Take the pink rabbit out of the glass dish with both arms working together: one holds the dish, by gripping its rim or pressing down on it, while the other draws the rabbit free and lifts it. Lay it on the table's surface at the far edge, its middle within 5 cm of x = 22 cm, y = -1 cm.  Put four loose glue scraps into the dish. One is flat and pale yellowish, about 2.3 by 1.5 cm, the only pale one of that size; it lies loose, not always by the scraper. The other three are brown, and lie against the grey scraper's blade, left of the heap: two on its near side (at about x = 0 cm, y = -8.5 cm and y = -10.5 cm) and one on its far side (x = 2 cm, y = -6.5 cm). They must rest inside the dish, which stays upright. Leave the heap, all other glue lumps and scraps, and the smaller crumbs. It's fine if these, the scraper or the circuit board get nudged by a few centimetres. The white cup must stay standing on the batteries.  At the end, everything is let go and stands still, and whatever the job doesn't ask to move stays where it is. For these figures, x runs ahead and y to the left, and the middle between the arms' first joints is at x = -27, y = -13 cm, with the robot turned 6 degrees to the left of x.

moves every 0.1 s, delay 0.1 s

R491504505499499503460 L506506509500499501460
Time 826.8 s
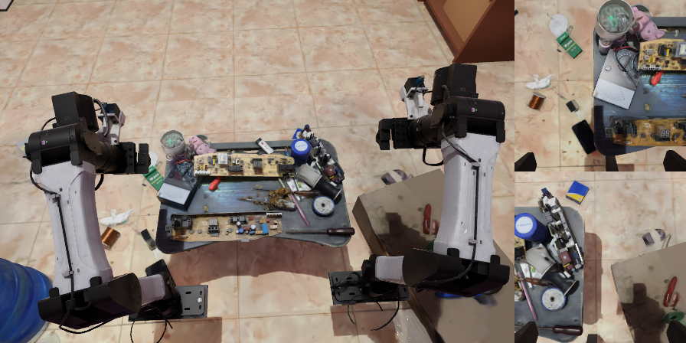C560 R580644360500585552600500500095 L422648345496588547600500508095

R482508509498499505460 L512511518499498503460
R462517519495497511460 L523524536498495505473
R448524528493497516460 L529532550497491507494
R434530536491497521460 L532540561497487510500
R427532540490498524473 L531540567499483511500
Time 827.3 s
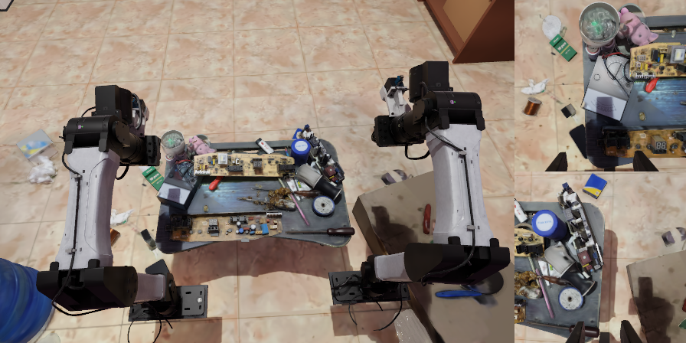C560 R565651366488589545599511506010 L434658358491591542600507506050

R422532541490498526490 L531538570501482512500
R420531542491498527500 L530532572503481513500
R419528542491498528500 L529529571505482513500
R418526543491498529500 L528532568504482513500
R416524544491498529500 L515535554500485511500
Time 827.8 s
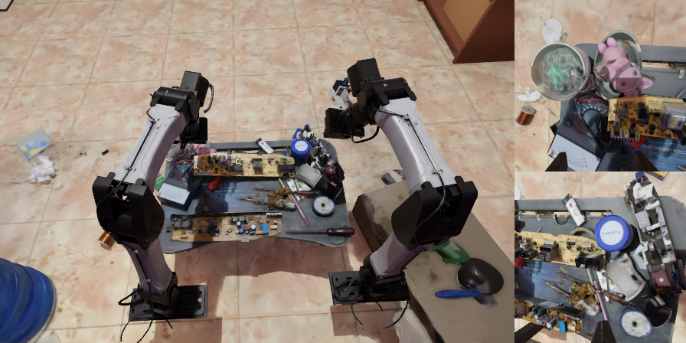C560 R536666380461588527592538506000 L451677387473589535596522519050

R415520545493497530500 L503537542496488510500
R414517545493497530500 L488540525492491508500
R414516544493496531500 L480540518490494507500
R414516544492496530500 L476537511489495506500
R415517542491495530500 L477533509490497506500
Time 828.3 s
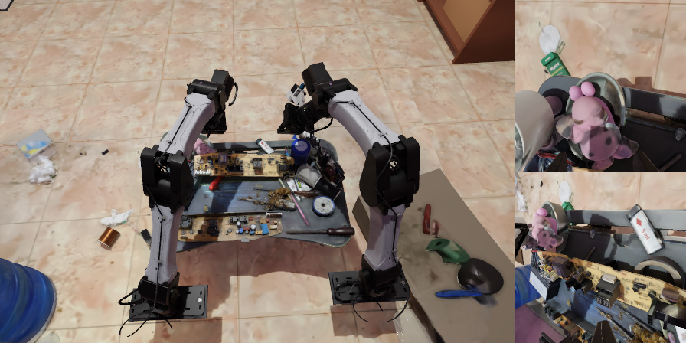C560 R509678395438577515578563502000 L454693402465589529593528525050

R417517538491494530500 L484520503492499505500
R421518533490494530500 L490509497494500504500
R432518522492494526500 L493501494495500504500
R442517514495494522500 L493499494496500503500
R451517505498495519500 L493501494496500503500
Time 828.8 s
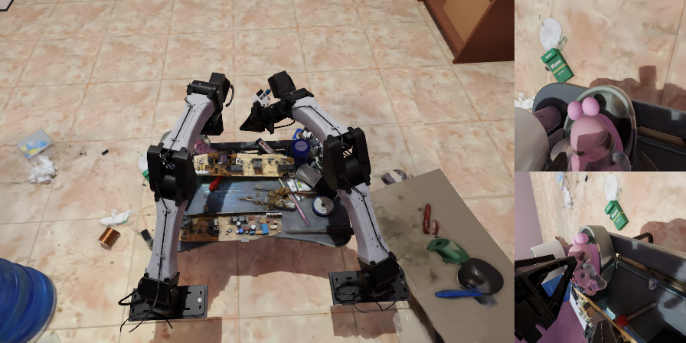C560 R481692408418557503557582496000 L451699405463590524592531526050

R455517502501495518500 L493504493496500504500
R461515501502495516500 L494504494496500503500
R467519499501495514500 L495504496497500503500
R479515499500496510500 L496503497
R489507499500497507500 L498501499
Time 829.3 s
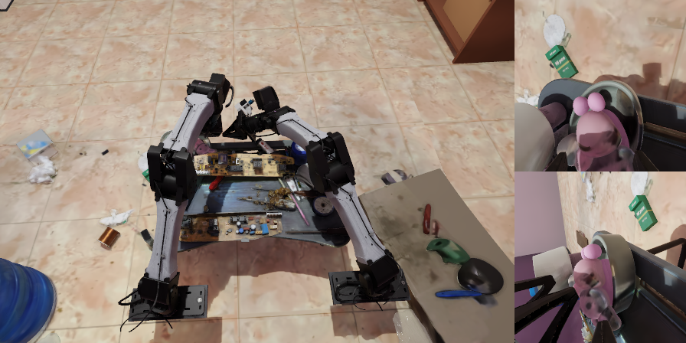C560 R467700408410543499543590496000 L450699403461590521591534524050

R495500499501498505500 L499498501
R496499499501498504500 L500497502
R497501498500498503500 L500497501
R498499498500497503500 L501497501
R499501498500498502500
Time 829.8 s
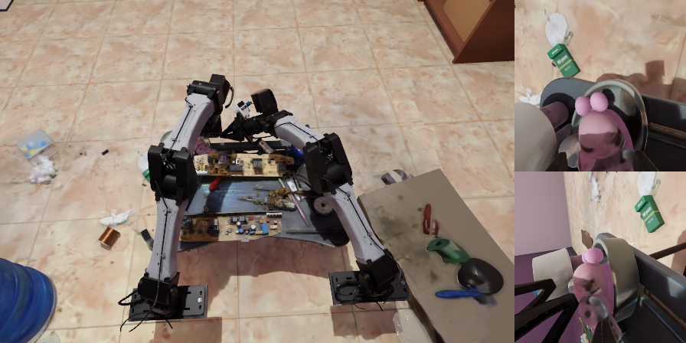C560 R465700409408539499539592497000 L449700403460589521591535524050

R499502498
R499504499
R500505500
R500505500
R500504500
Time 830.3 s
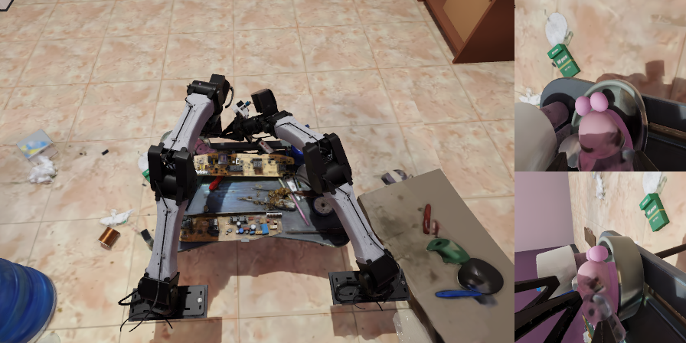C560 R465701408407538497538593498000 L449700403460589521591535524050

hold
R500498500
R500498500
R500498500
R497500500 L498503501499498500500
R492502500500500501500 L496507501498497501500
R489505499501500502500 L493514501497497501500
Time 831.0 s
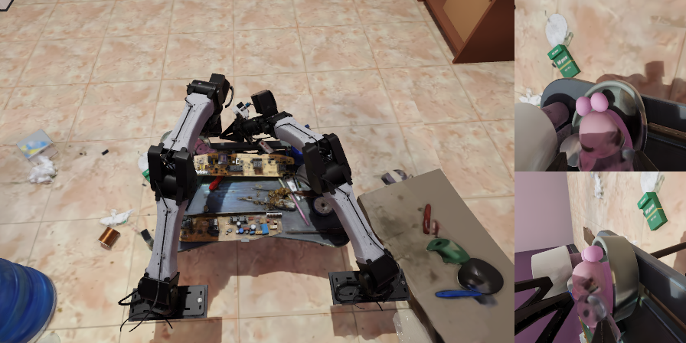C560 R465701408408538497538592497000 L449698404461589523591534525050

R485506499 L490524498495497501500
R488504499 L491524496495497501500
R489503500502501502500 L492524497496498501500
R491501503502501502500 L494523498497498501500
R491501504503502502500 L495522500
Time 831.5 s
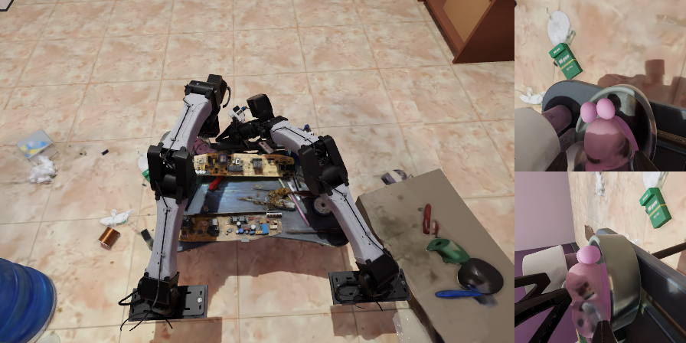C560 R461703407407536496536593497000 L447703404459589519590536525050

R492504503 L496517501
R491504502 L495515502
R491504502502501501500 L495517500
R490505503 L495518500
R492504504 L495516499
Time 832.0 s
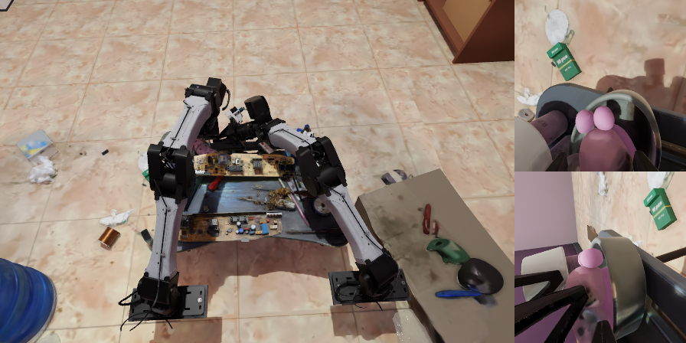C560 R459705406406535496535594497000 L446706404459589519590536526050

R494501504502502501500 L496511500
R496497505503502501500 L497511499
R497496505503502501500 L498509498
R497497504503502501500 L498509498
R498498504 L498509497
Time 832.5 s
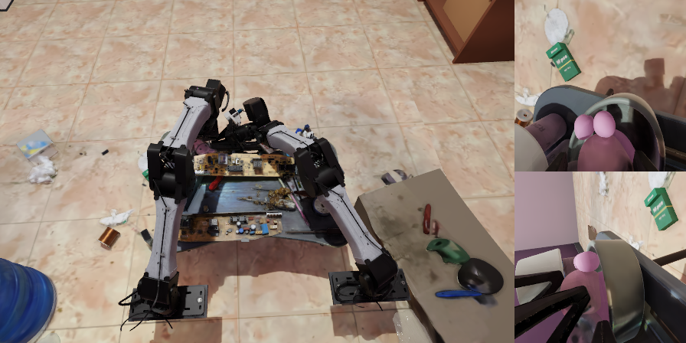C560 R458706406406534496534594497000 L445707405459589519590535526050

R498499503 L498509497
L498507498
L499504500
L499502500
R501502499 L499502500
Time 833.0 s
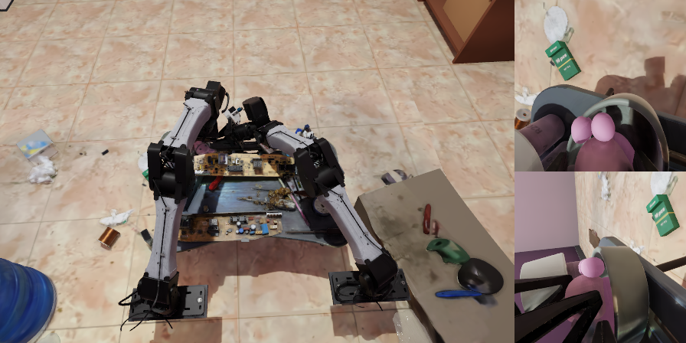C560 R457705407406533499533594499000 L445708404459589518590536526050

R501502499
hold
hold
hold
hold
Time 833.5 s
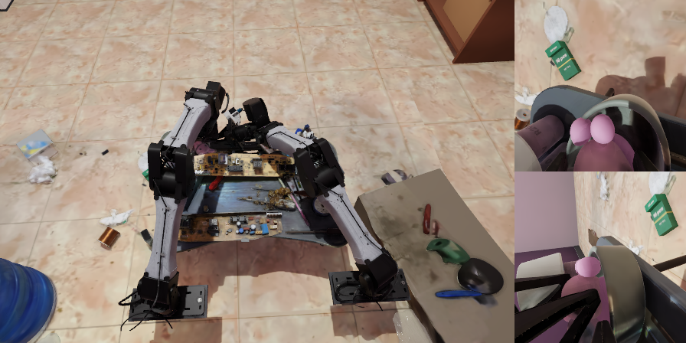C560 R457706407406534499534594498000 L445709404459589518590536526050

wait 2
R494499500500499500506 L500500500500500500495
R490499499500499501500 L500500500500500500495
R486499500 L500500500500500500492
R489502499 L500500500500500500492
R494506500 L500500500500500500492
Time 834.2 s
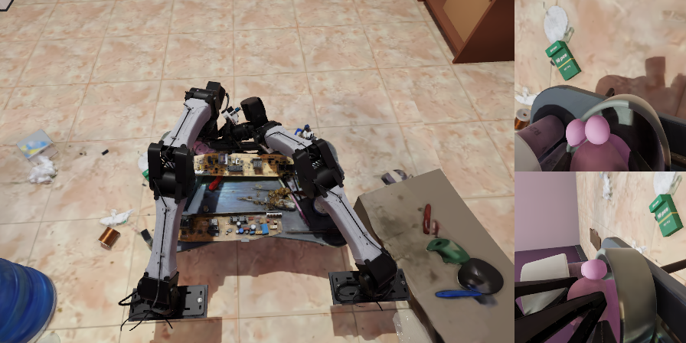C560 R455705407405532498532595500000 L445709404459589518590536526041

R500509501 L500500500500500500492
R502511501 L500500500500500500492
R502513500 L501500500500500500492
R502516499 L501500500500500499492
R502514500 L501500500500500499495
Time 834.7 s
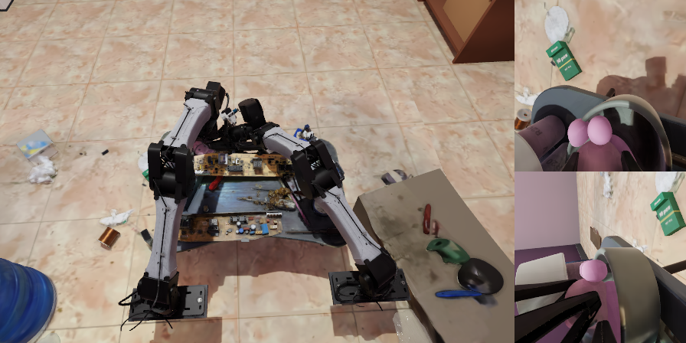C560 R454706406405532497532595499000 L444709404458589518589536526031

R502510501 L501500500500500499495
R501508501 L501500500500500499506
R501508501
R501508501
R502508501
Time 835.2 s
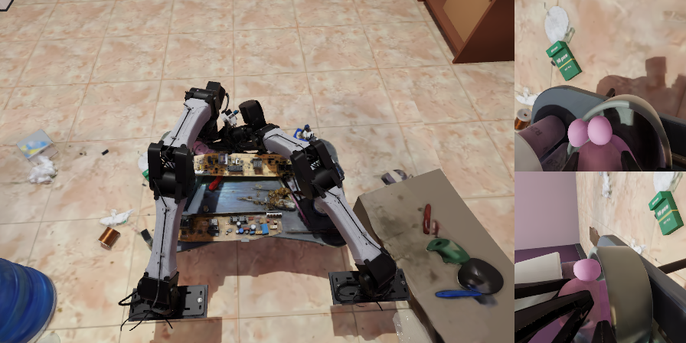C560 R454707406405532497532595499000 L444709404458589518589536526031

R501508501
R501507500
R501507500
R501506499
R501506499
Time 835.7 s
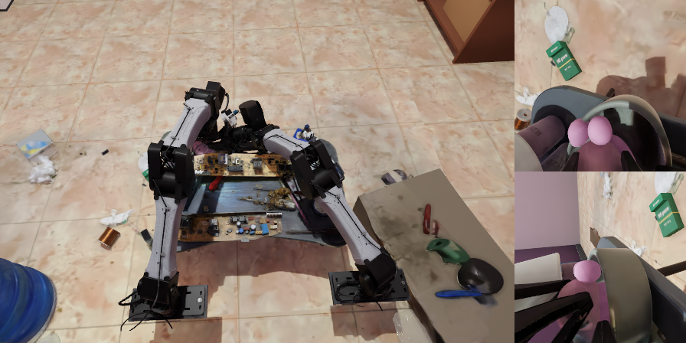C560 R454707406405532498532595501000 L444709404459589518589536526031

R501506499
R501506499
R501506499
R501506499
R501506499
R501506499
R501506499
R501505499
R501506499 L501500500500501500514
R500506498 L501500499500500500514
R501506499 L500500499500500500509
R501505499 L499498500
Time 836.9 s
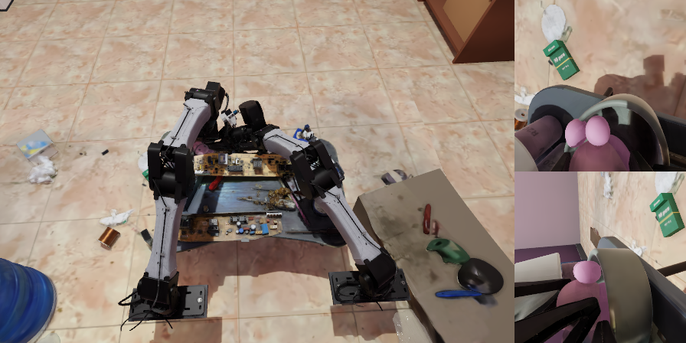C560 R454707406405531498531595501000 L445709404460590517590535526044

R501505499 L499497501
R501505498 L499497501
R501505499 L499498499
R501504499 L499499497
R501504499 L499498497
R500503499 L501494499
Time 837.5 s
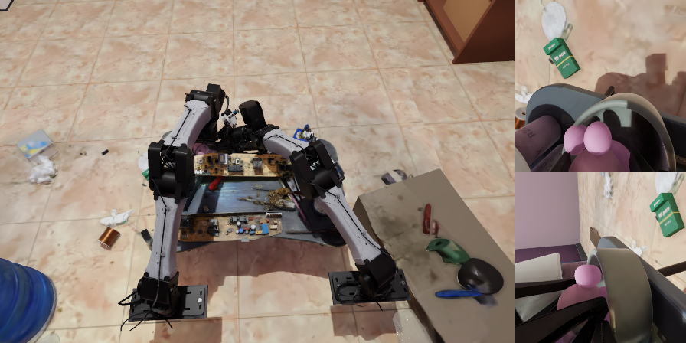C560 R454707406405531498531595501000 L444711403459590517589537526044

R501504499 L502493499
R501503499 L502492499
R501503499 L501493499
R500503499 L501493500
R500503499 L501493501
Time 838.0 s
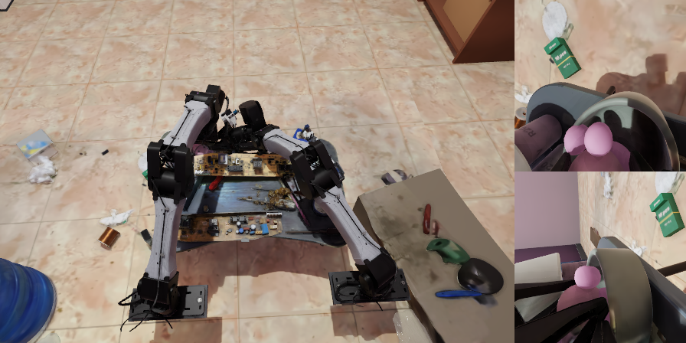C560 R454707406405531498531595501000 L444711403459590517589537526044

R501503499 L501494501
R501503499 L500494501
R500503499 L500495501
R500503499 L500496501
R501503499
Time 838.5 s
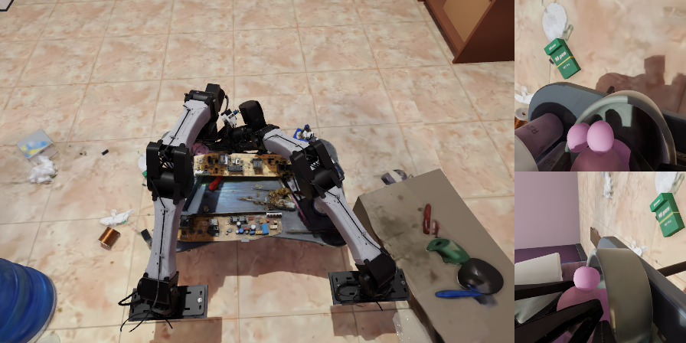C560 R454707406405531498531595501000 L444710403459590517590536526044

R501503499
R501503499
R500503499 L500499501500500500495
R500503499 L500499501500500500495
R500503499 L500500501500500500492
R501503499 L500502500500500501492
R501503499 L499503500499500501492
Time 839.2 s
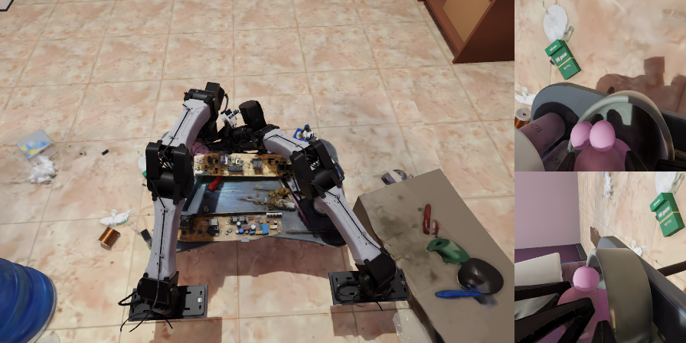C560 R454707406405531497531595501000 L444709403459590518590536526035

R501503499 L499503500499500501492
R501503499 L499503500499500501492
R501503499 L499505499499500501492
R501503499 L499506499499500501492
R501503499 L499506498499500500492
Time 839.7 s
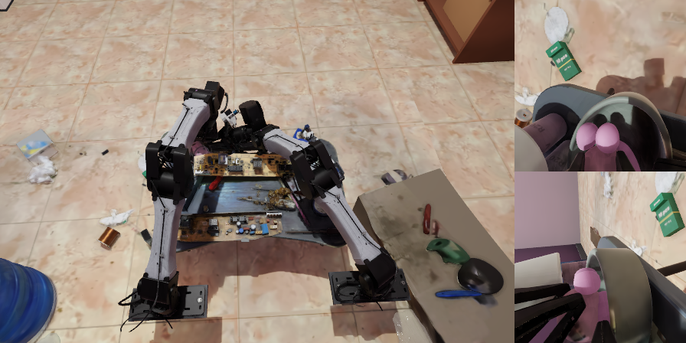C560 R454707406405531497531595501000 L444708404459589519590536527021

R501503499 L499507497498500500492
R501503499 L500507496498500500492
R500503499 L500507495497500500493
R500503499 L501506495497500500494
R501503499 L501505495497500499495
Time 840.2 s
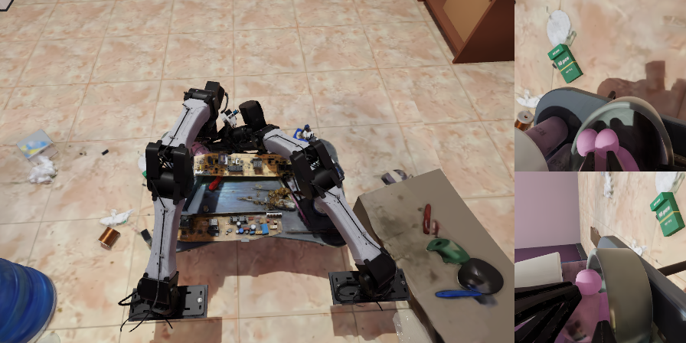C560 R454707406405531497531595501000 L444708405458588520589536527007

R501503500 L501506495497500499495
R501503500 L501505495
R501503500 L501504496
R500503499 L501504497
R500503499 L501504497
R501503500 L501503497
R501503500 L501503497
R501503500 L500503497
R500503499 L500503498
R501503500 L500503498
R501503500 L501503498
R501503500 L501502498
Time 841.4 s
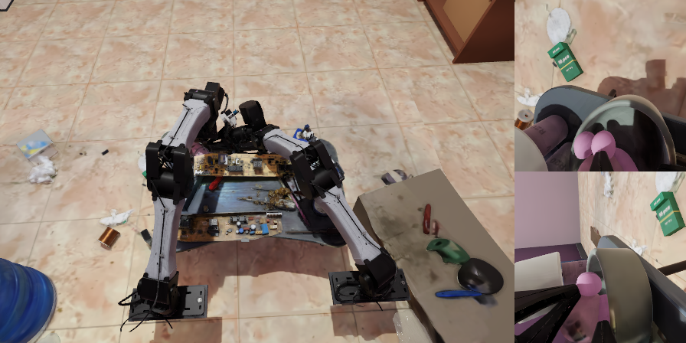C560 R454707406405531497531595501000 L444708404458589519589536527000

R500503500 L500502498
R500503500 L500502498
R501503500 L500502499
R501503500 L500502499
R501503500 L500502499
R500503500 L500502499
R500503500 L501502499
R501503500 L500502499
R501503501 L500502499
R500496501502500501500 L500497499499500500540
R499490501503499503500 L501493499500500500540
R503489499502500501500 L503488498500500500534
R508489498500502500500 L504477503504500502511
R512489496 L506472505506500502506
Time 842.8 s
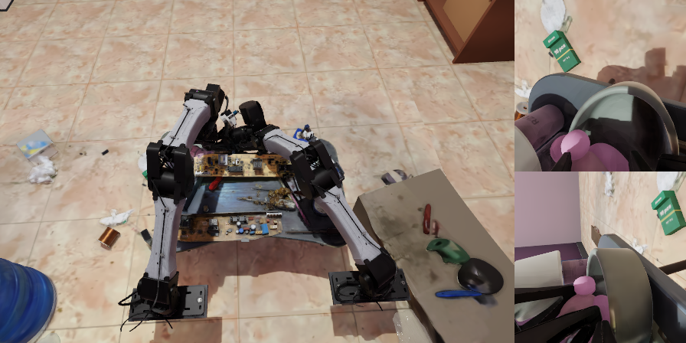C560 R454707405405531496531595501000 L445709400461591512590536524049

R512489497 L506469507508501503500
R512489501 L506469509509501503500
R509489504 L505469511511501503500
R507489505 L504468513512501503500
R506489506 L504469514513502503500
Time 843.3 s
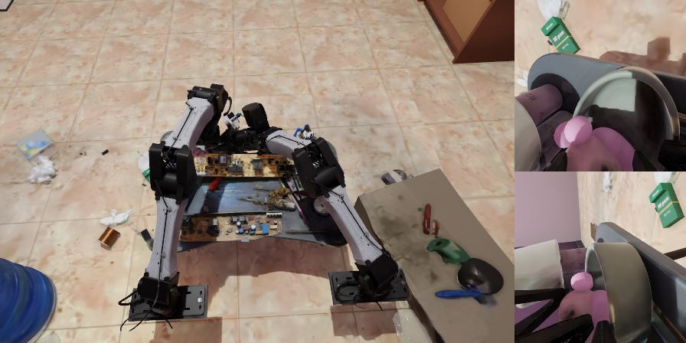C560 R456707402405531496531595499000 L448707396460592507590538521049

R506489506 L505467514514502504500
R505489506 L505465513514502504500
R505489506 L504464514514502503500
R505489506 L503464515515501502500
R505489506 L502464516515501501500
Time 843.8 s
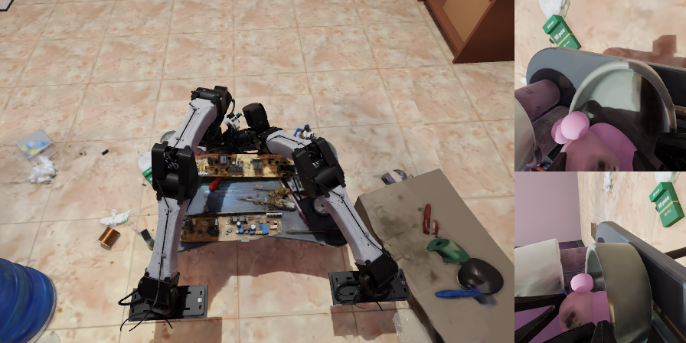C560 R457707402405531495531595499000 L448707395458591506590540519049

R505489506 L502464516515501501500
R505489506 L503464517515501501500
R505489506 L502464518515501501500
R505489507 L502466517515501501500
R505489506 L500471517513500501500
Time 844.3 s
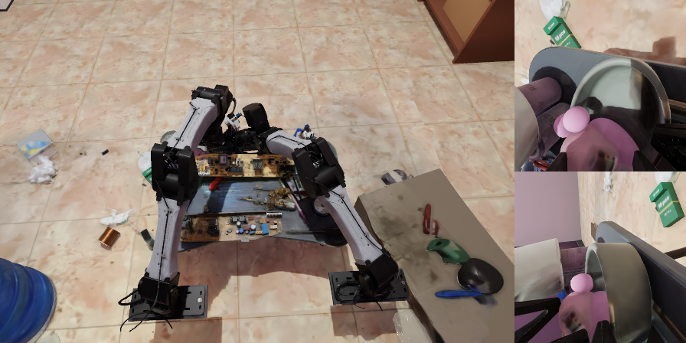C560 R457707402405531495531595499000 L450705395459591509590539519049

R505489506 L496479514511499501500
R505489506 L495491510506499502500
R505489506 L496499507503500501500
R505489506 L498502503
R505489507 L499503501
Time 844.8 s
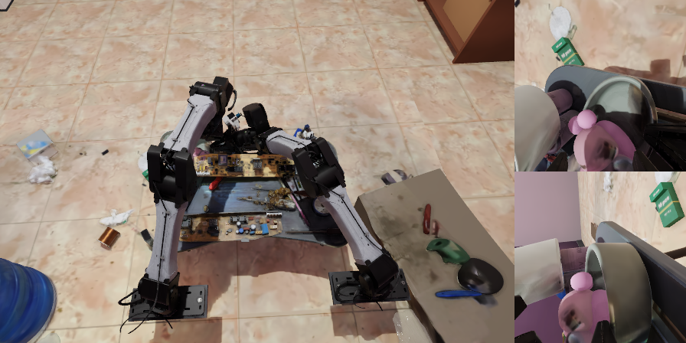C560 R457707402405531495531595499000 L450698399458589519590538523049

R505489506 L500503499
R505489506 L499503499
R505489506 L499503498
R505489506 L499503498
R505489506 L500503498
R505489506 L500502499
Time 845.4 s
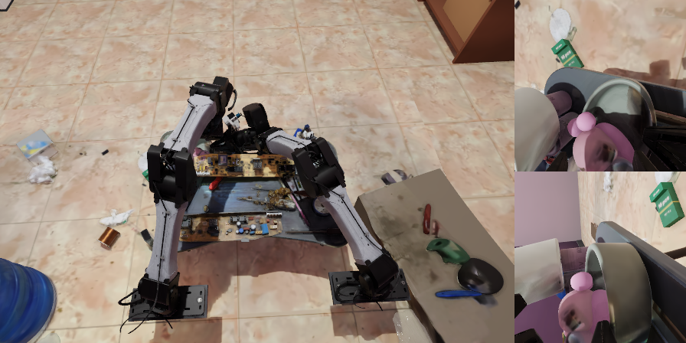C560 R457707402405531495531595499000 L450698399458588520590538523049

R505489507
R505489506
R505489506
R502486506 L500500496501492499512
R499482507 L501499493504485498512
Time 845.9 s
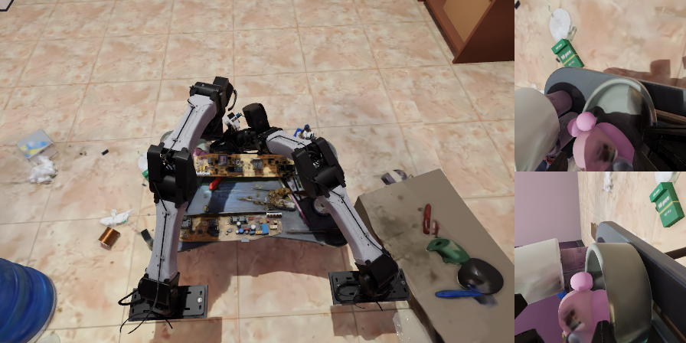C560 R457707402405531495531595499000 L450698399458589519590538523052

R499482507 L501497491506479497507
R499482507 L502496490507476496500
R499480507503502500500 L502496489507474496500
R499478508503502501500 L501496488508473496500
R499479508504502501500 L501496488509472495500
